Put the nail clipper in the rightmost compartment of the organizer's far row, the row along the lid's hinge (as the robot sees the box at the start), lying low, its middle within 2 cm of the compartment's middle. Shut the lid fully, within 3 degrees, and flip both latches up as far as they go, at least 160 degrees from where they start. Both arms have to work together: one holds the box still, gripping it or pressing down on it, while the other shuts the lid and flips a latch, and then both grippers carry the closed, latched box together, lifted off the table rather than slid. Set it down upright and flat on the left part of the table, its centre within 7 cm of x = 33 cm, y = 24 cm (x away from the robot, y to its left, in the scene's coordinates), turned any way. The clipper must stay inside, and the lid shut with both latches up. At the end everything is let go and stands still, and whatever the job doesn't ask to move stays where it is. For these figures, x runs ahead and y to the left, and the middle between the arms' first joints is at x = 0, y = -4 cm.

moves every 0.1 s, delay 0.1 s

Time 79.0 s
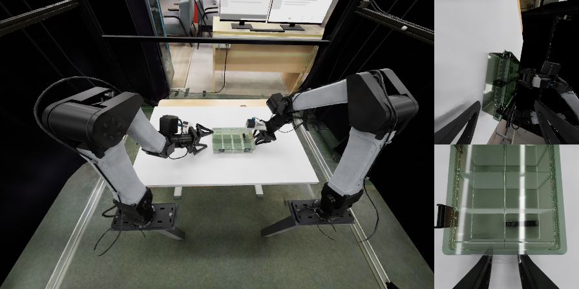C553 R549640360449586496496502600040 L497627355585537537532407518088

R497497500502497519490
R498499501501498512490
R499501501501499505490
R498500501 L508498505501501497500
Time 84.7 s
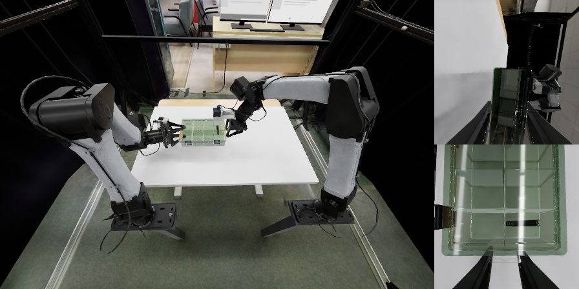C553 R512625359456589495496503600040 L467622361591516538512401511052

R436501500499500501490 L441483474510506503500
R428501500 L430486477506507501500
R420499499500498505490 L419488479502507499500
R417501500502497514490 L419496480498506498500
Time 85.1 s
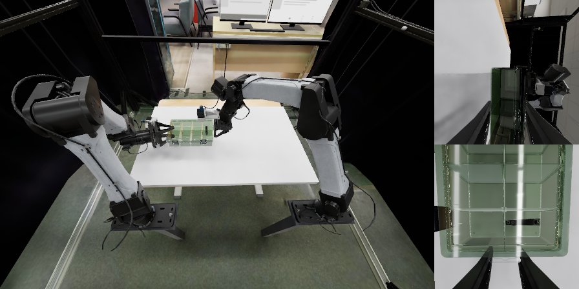C553 R500627360464593494497506600040 L454624362590518541516402508052

R415504501504495521490 L422505482494505498500
R431509497503495525490 L440513480492505498500
R443509496502493526490 L454519480489504498500
R459505496501493525490 L471513479489503497500
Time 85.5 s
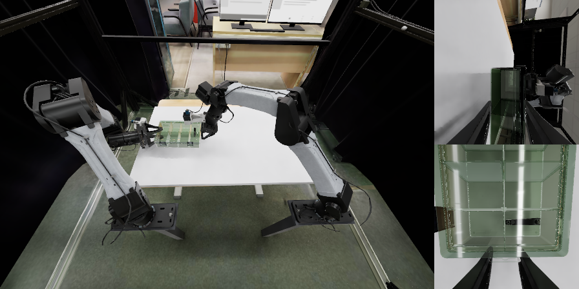C553 R485634361461592496499504600040 L440629364589521541521402505051

R473500498501491522490 L487504479489502498500
R483496503502492520490 L496498484491501501500
R488493507503494519490 L501496490492501502500
R491494506502494515490 L502495490492501501500
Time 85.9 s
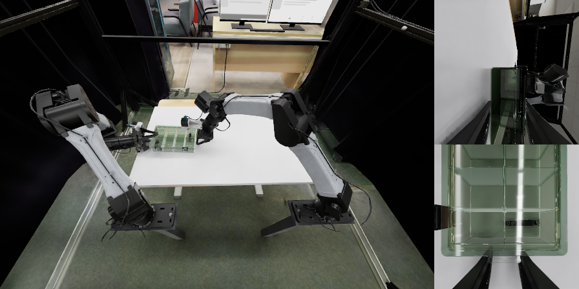C553 R480640359451587495497505600040 L435634361589523538522403507051

R494495504501495511490 L501494490493501500500
R494494504501495509490 L500493489492501499515
R495494503501495508490 L501491489491501498515
R495494503500496508490 L501489489492501498521
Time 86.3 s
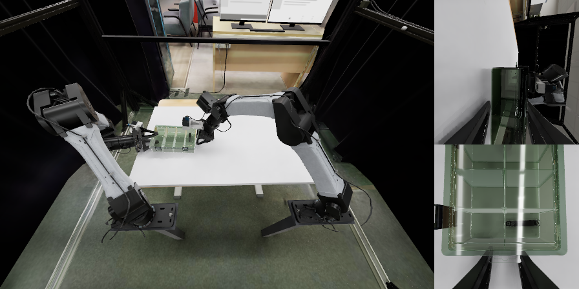C553 R480640359448585495496504600040 L435633361589525539524403507055

R495494504500497507490 L501490489492501498511
R496494504500498507490 L490488486494500499506
R496494504500498507490 L480488482496499500500
R496494504500498507490 L472484478496498500500
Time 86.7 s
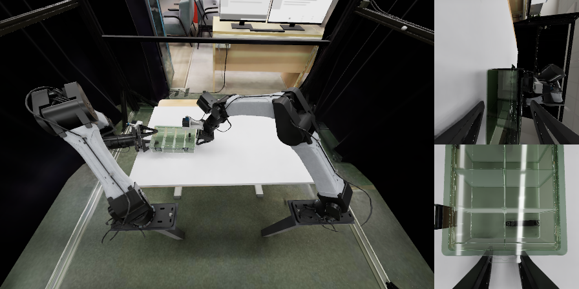C553 R480640359447585494494503600040 L436632361589525538523403508075

R496493504499498507490 L465480476496495498500
R499500503500498500490 L470471478494492495500
R502506503501499494490 L477463481492490493500
R500506502501498492490 L486457485492489491500
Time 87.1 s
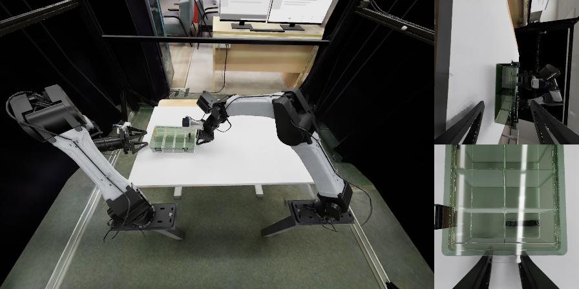C553 R479640359447585494494503600040 L425630357586527543527404507075

R497507502502498492490 L490452488492489491500
R497506501501498494490 L495461490493491491500
R498506502500498496490 L497472492494494492500
R499505503 L499483494495496493500
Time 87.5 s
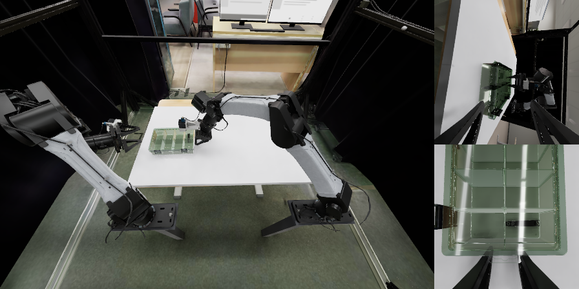C553 R478640359455589495493502600040 L421621355582527550525404511075

R499506504500498500490 L500487495496498494500
R500505503500499501519 L500487495496498494500
R500503503500499501519 L500487495496498494500
R504495504500498501526 L499487495496498494500
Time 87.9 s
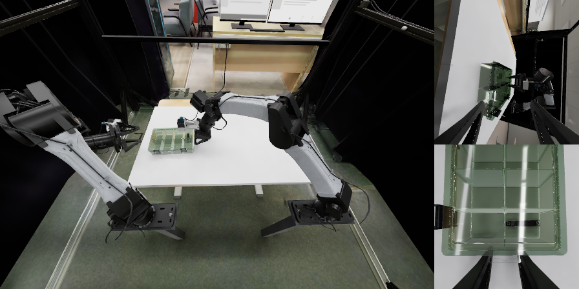C553 R478639359456590495493502600048 L421621355582527550525404511075

R508488504500498502510 L499487495496498494500
R506479506500498508505 L499487495496498495500
R502471509499498514500 L499488495497498495500
R502458509499498520500 L499488496497498495500
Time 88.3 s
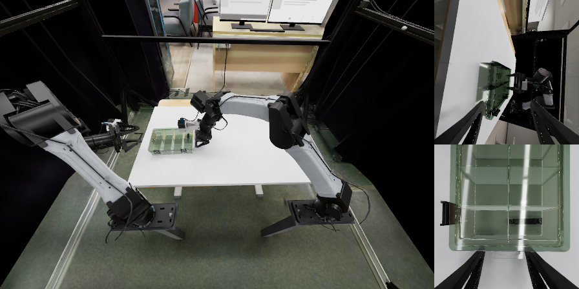C553 R479639358457590494491502600066 L421621355583527550524404512075

R501449512501498525500 L499488496497498495500
R504452510501499522500 L499489496497498495500
R503457510502499520500 L499489496497498495500
R500471509502499514500 L499489496497498495500
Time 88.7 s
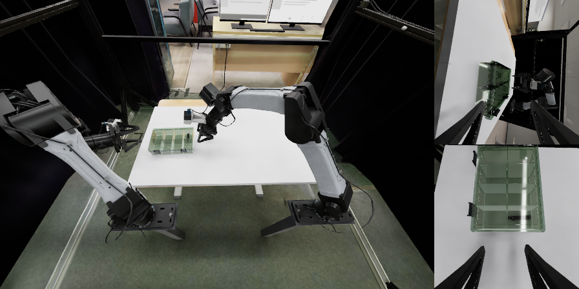C553 R482630358445583492491504600066 L421620355583527550524404512075

R502485506501499508500 L499489496497498495500
R501494505501500504500 L498489496497498495500
R502498504501500502500 L499490496497498496500
R502498505 L499491498497498496500
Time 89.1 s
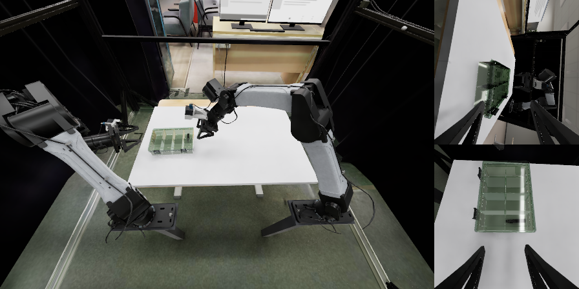C553 R482625359439579493491502600066 L421620354583526550523403513075

R503497506 L501493498498499497500
R503497506 L501493498498499497500
R503497506 L501493498498499497500
R503497507 L501493498498499497500
R503497506 L501493498498499497500
R502497505 L501493498498499497500
R502498504 L501493499498499497500
R502497504 L500494499
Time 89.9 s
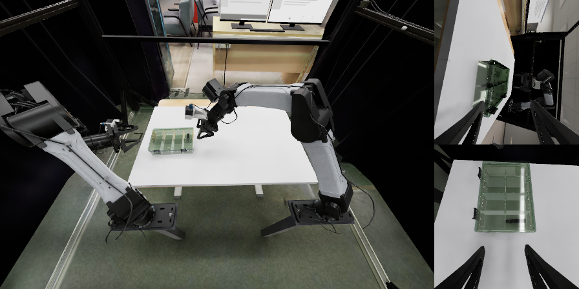C553 R482625359439579493491502600066 L421619354583525550521403514075

R502498504 L500495499
R501497505 L499496500
R501497505 L499496500
R502497505 L499497500
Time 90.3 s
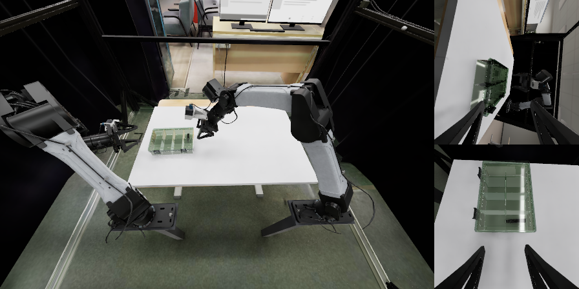C553 R482625359439579493491502600066 L421618353583525550520403515075

R501497504 L500497500
R501497504 L499497500
R501497504 L499497500
R502497505 L500497500
R502497505 L499497500
R502497504 L500497500
R501497504 L500497500
R501497504 L499497500
R501497504 L500497500
R501497504 L500497500
R501496504 L499497500
R501497503 L500497500
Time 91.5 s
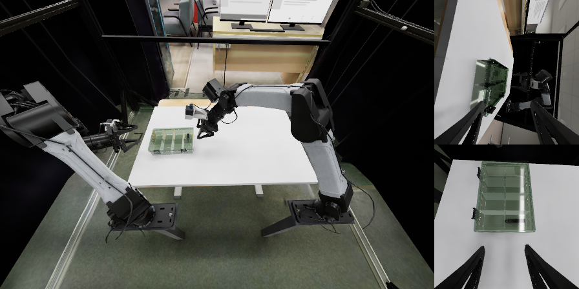C553 R482625360439579494491501600066 L421618354583525550520403515075

R501497501 L500497500
R500497500 L500497500
R500497499 L499497500
R500497499 L500497500
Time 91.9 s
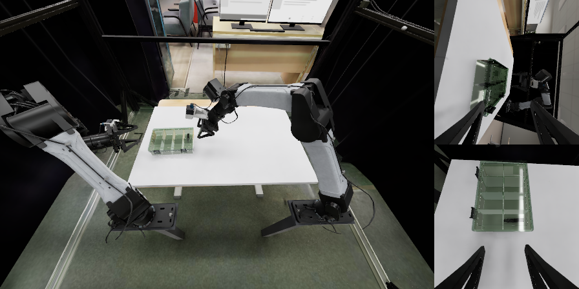C553 R482625360438579494492501600066 L421618353583525550520403515075

R500497500 L500497500
R500496499 L500497500
R500496500 L499497500
R500496499 L499497500
R500496499 L499497500
R500496500 L499498500
R500496500 L499498500
R500496500
R500496500
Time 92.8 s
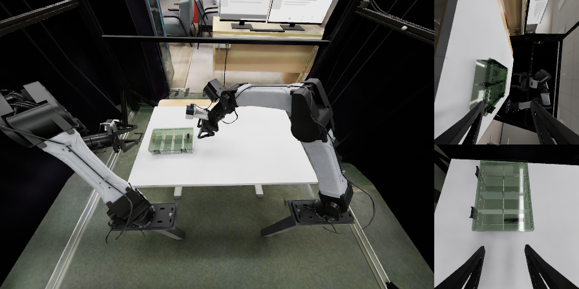C553 R482625360438579494492501600066 L421618353583524550519403516075

R500496500
R500496500
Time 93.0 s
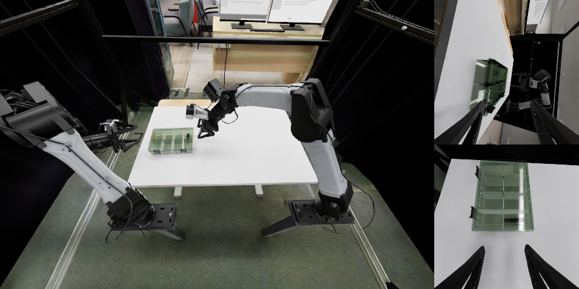C553 R482625360438579494492501600066 L421618353583524550519403516075

done
